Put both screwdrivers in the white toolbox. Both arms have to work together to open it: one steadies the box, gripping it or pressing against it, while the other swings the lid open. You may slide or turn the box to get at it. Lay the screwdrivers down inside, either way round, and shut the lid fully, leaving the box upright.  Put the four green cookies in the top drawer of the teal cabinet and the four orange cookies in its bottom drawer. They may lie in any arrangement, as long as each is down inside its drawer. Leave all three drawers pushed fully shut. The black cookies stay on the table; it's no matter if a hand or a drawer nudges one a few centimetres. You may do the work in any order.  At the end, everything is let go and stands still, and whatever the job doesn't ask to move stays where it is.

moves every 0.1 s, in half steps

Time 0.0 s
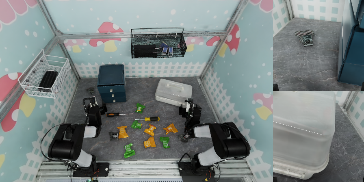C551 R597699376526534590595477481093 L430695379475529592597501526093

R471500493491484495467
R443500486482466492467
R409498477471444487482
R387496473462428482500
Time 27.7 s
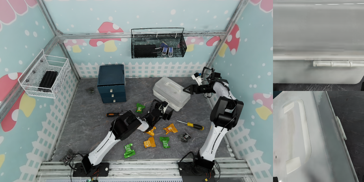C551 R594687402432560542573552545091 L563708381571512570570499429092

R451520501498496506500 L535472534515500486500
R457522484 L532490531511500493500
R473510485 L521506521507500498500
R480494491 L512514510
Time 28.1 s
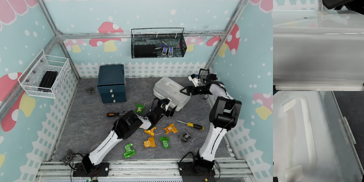C551 R591690402432560543573550546091 L567704384571504570570499429092

R478496489496498507500 L506512508
R478500489494498506500 L504510508
R478500489496498507500 L504510508
R478498489496496507500 L504510508
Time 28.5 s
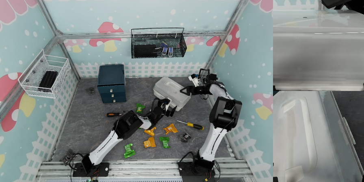C551 R591690403433560545574549545091 L568704385571504570570499429092

R476498488494496506500 L503510505
R477498486493496508500 L501508504
R477500486491496508500 L501508503
R479500487491496508500 L499508502
R479502487491496508500 L499508502
R479502487491496508500 L499506502
R481502488491496508500 L499508502
R481502488491496508500 L499506502
R481502488491496508500 L499506502
R481502488491496508500 L499506502
R481502488491496508500 L499508502
R481502488491496508500 L499508502
R481502488491496508500 L499506502
R478494485497496501500 L499506502
R474488481503496497500 L499508502
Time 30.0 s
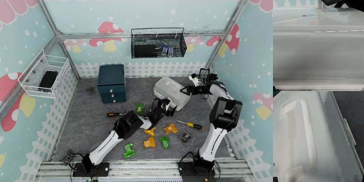C551 R591688403434559546575548546092 L568704385571503570570500429092

R470478476512496487500 L499508502
R467472473519496481500 L499506502
R465474466532488479500 L499506502
R466478462541482477500 L499506502
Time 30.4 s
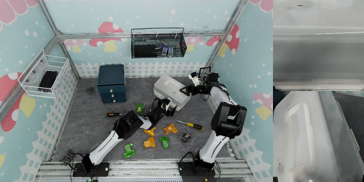C551 R588679398439558554578531555092 L568704385571503570570500429092

R466486460548474475500 L499506502
R466492460550472474500 L499506502
R466496460551470472500 L499506502
R466498460551468470500 L499508502
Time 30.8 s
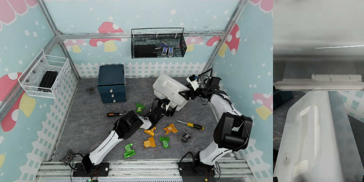C551 R582672391440550562572502569092 L568704385571503570570500429092

R465500459549464469500 L499506502
R466502460548464467500 L499506502
R466508460546464466500 L500506500
R466510460547464464500 L500504500
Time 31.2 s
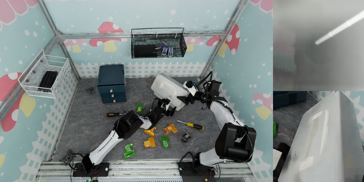C551 R575668382434543562557475578092 L568705386571504570570500429092

R472514464543466463500 L501504498
R478518470539470462500
R488524479537480461500 L501500496
R495526488535492461500 L501496496
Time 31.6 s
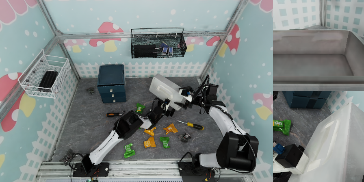C551 R567667373428541556537455581092 L568706386571504570570501429092

R504526499532502464500 L501496496
R512524508528508465500 L501498496
R520506515525512472500
R528490519526514477500
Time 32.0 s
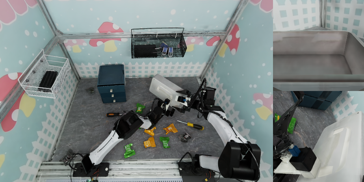C551 R562669368429542556529445578092 L568705386571504570570500429092

R532466518529516482500
R537440522537516482500
R551422550511514493500
R563418574479510506500
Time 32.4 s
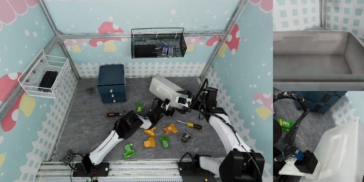C551 R562661366429542556528444578092 L568705386571504570570500429092

R571432587451522516500
R573466573433534521500
R564508543414548525500
R561520538404558526500
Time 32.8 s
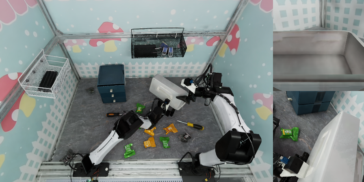C551 R567653374427549548540473588092 L568705386571504570570500429092

R560530536407564523500
R560536536410568518500
R557534533441554507500
R554524536470538497500
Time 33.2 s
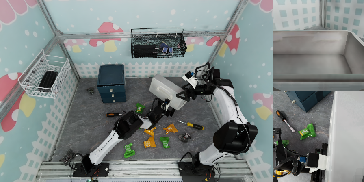C551 R568656373429560537560526576092 L568706386571504570570500429092

R551516539493526489500
R550512547505518485500
R551510552512516483500
R550508554514514481500
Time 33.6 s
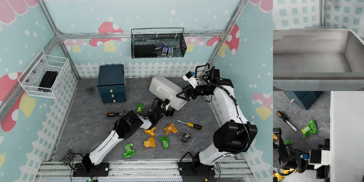C551 R570657373430562536564531570092 L568706386571504570570501429092

R546508548516512484500
R534504540515508486500 L500496500
R519498527513502492500
R509494518512500495500 L500496500
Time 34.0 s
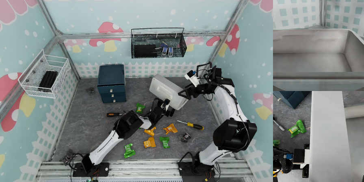C551 R574658377436565541569526568092 L568706386571505570570501429092

R503494509507500498500 L500496500
R501496504 L500496500
hold
L500496500
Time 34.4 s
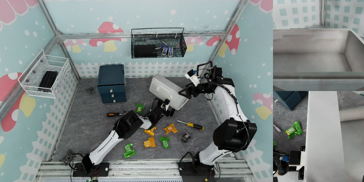C551 R575658379437564543569523568092 L568706386571505570570501429092

R497500497 L500496500
L500496500
R497500497 L500496500
L500496500
L500496500
L500496500
L500496500
R501504503497500503500 L500496500
R506508506494502506500 L500496500
R502532501494502505500 L500496500
R497556497494502505500 L500496500
R489578488496500505500 L500494500
R483580486 L499496502
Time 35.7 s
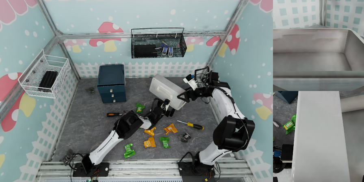C551 R575667378436566540569527567092 L568706386571505570570501429092

R487540494508500502500 L500494500
R492502504512502502500 L502496501
R493480510512500502500 L502494501
R492480504510500501500 L500494500
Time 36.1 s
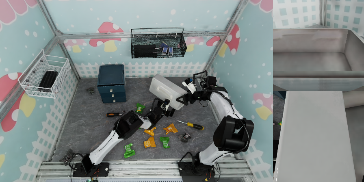C551 R575674377436565541570526566092 L568706386571505570570501429092

R492486498 L500496500
R490488497 L500496500
R493490496 L500496500
R495496496 L500496500
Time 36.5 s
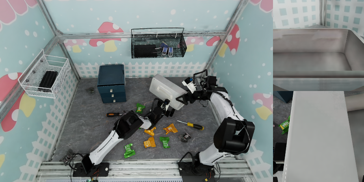C551 R574672377436564543570524567092 L568706386571505570570501429092

R497500497 L500496500
R499502497 L500496500
L500496500
L500496500
L500496500
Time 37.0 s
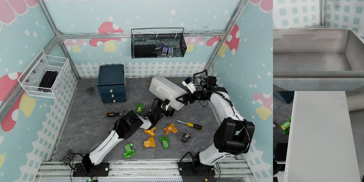C551 R574672377436564543570525567092 L568706386571505570570501429092

R500500500500500500460 L494496494
R500500500500500500460 L487496488
R499502497500500500474 L469494473497500501500
R501502498501500498492 L456484465
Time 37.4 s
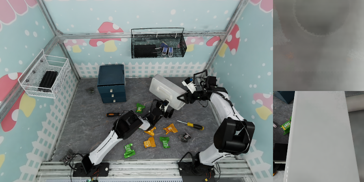C551 R574672377435563543569525567056 L564708383571508570570501429092

R499502497503500497493 L436474457497500503500
R495502494504500495493 L426464454496500501500
R485504483514502483490 L410460459492500504500
R475508473524502472490 L399460466490500505500
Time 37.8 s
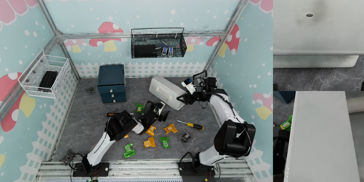C551 R572672375438564546570519569055 L551704374570513570570501429092

R464514461536502459490 L385462480486500510500
R458520460542504452490 L375468490483500514500
R459530464550506447490 L375468496477502520500
R463536470556508442490 L377474497473504527500
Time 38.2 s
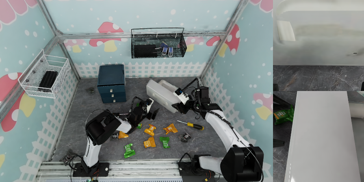C551 R563675365452564560568484572055 L530692374567519571573500431092

R471546478558510441504 L387480500467506532500
R476552484561512440500 L392494502463508537500
R480558490561512440490 L415520498464510535500
R485564493562512438490 L434536496466510533500
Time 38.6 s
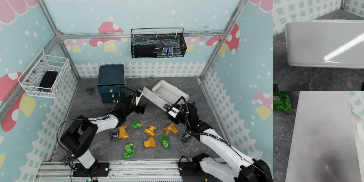C551 R555684358468554578555444561054 L512682377564532570574499433092

R497558501555514446504 L469542492473510525500
R507550504550516453500 L490536491482510517500
R513530512541516465500 L502524492488508511500
R517520514534516473500 L503514497493506508500
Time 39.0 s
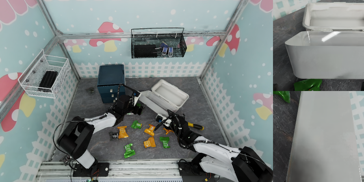C551 R551693356478540589538420546054 L509686375563543565572498431092

R521508513522516484500 L504506501496506505500
R520500510513514492500 L503502503499504504500
R520494510508514496500 L503500505
R519494512507514498500 L501504503
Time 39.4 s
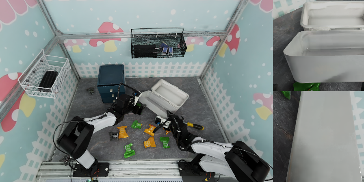C551 R551695356480537590535416542054 L509686375564543564571499430092

R519492512507514498500 L499508502
R521492513507514498500 L499508502
R518492510507514498500 L499508502
R518492510506512500500 L499508502
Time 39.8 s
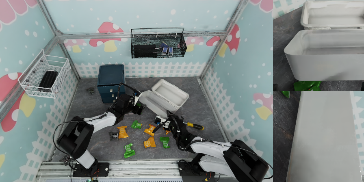C551 R552695356481537591534416541054 L509686375564544563571499429092

R517490507504512499500 L499506502
R513490506504508499500 L502506501
R509490505504506501500 L502504501
R505490506
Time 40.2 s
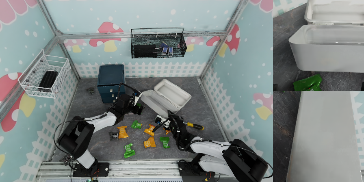C551 R553695357485537592535415539054 L509687376563545563571499429092

R501490504
R499490504
R497490503
R497490503
R497490503
R497490503
R495490503
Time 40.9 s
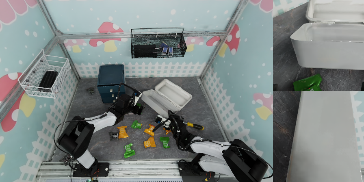C551 R554695357486536592536415539054 L509687376563545563571499429092

R495490503
R495492503
R496492501
R496492501504498501536
R496492501504498501536
R494502498498496499522
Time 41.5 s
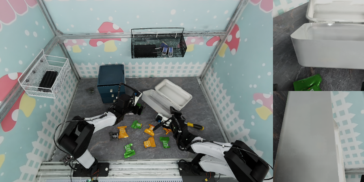C551 R554691358487530594538414533088 L509687376563545563571499429092

R494524494490496497500
R494530492489496496500
R494530492489496496500
R486516477489496496500
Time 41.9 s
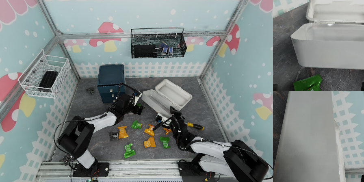C551 R554692358487532594537414534089 L509686376563544563571499429092

R476498463490496497500
R469478452
R473464452
R479466445496508499500
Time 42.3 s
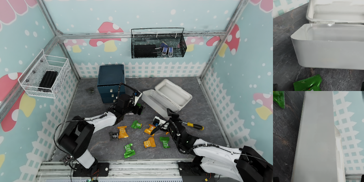C551 R547687351481532593536414537089 L509686376563544563571499429092

R481470440495510496500
R491474443491512495500
R504478453489514494500
R532490472476512497500
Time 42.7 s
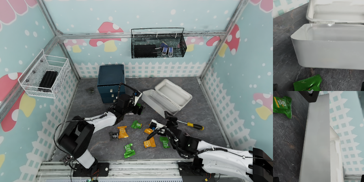C551 R541680342480535592536416540089 L509686376563544563571499429092

R548502486463510497500
R563512495450504499500
R562522496437496501500
R556534490428488502500
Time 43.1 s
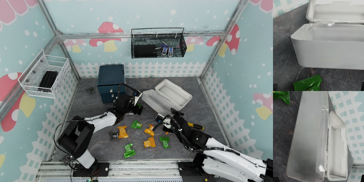C551 R552676345485551585542426552089 L509686376563544563571499429092

R548538481423482505500
R539540475418476506500
R537540470418474508500
R542540467417472512500
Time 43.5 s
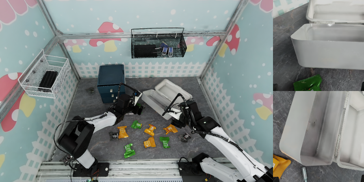C551 R563678349484577562545450574089 L509686376563544563571499429092

R547540463415470515500
R563544459419470517500
R573548454424468520500
R588558448436468522500
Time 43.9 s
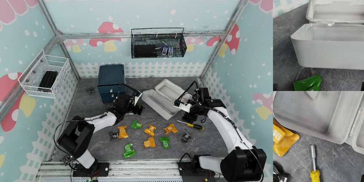C551 R579683350477593530545482588089 L509686376563544563571499429092

R598562447449468524500
R598568447467470523500
R597568453485472522500
R573558460496474520500
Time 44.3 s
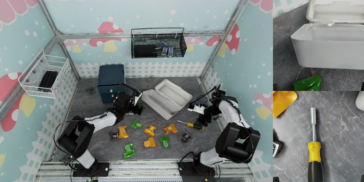C551 R601694347470594515541499591089 L509686376563544563571499429092

R554550467500476519500
R517534474501480517500
R490520478500484515500
R474510481498488514500
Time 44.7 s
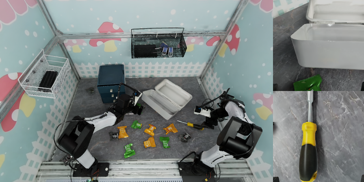C551 R609699346468593515535497593089 L509686376563544563571499429092

R471506480496492513500
R471506478494494513500
R471508478491496514500
R475504480492496512500
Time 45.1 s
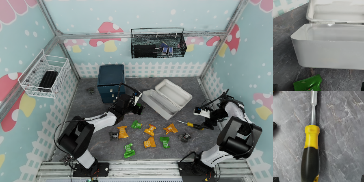C551 R608699345465593515533498594089 L509686376563544563571499429092

R482502484493498508500
R489502488494500506500
R494502492
R499500497
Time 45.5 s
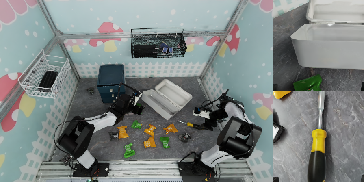C551 R606699343462592512533501594089 L509686376563544563571499429092

R500502500
hold
hold
hold
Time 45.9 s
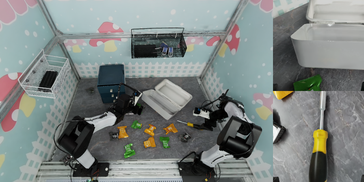C551 R606700343461592511533502594089 L509686376563544563571499429092

hold
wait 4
R496528505501502498471
R489558507501504498471
R485580508501504498484
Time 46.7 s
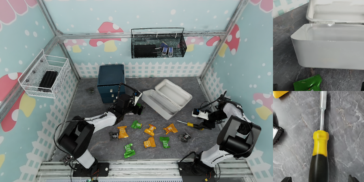C551 R604704342461592511533503594061 L509686376563544563571499429092

R484586512
R491574520506504495500
R495564523508504496500
R500540521508504496500
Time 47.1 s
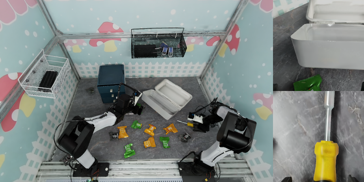C551 R602716343461592510534505594061 L509686376563544563571499429092

R503520518508504496500
R502506513507504498500
R500502506
R497502503
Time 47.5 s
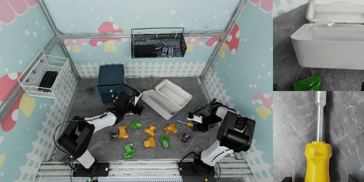C551 R602718344463592512535502594061 L509686376563544563571499429092

hold
hold
hold
hold
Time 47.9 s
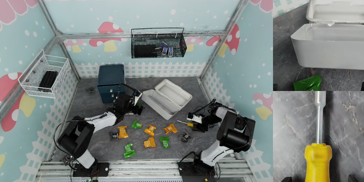C551 R602718345462592513536502593061 L509686376563544563571499429092

hold
hold
R500498500501498498460
R500498500501498498460
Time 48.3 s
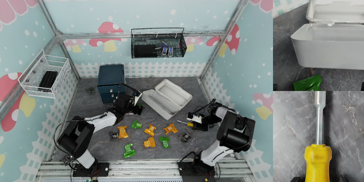C551 R602718345462592513536502593034 L509686376563544563571499429092

R502498501501500498460
R503498499500500500475
R503498499500500500475
R503498499500500500475
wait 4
R508462500
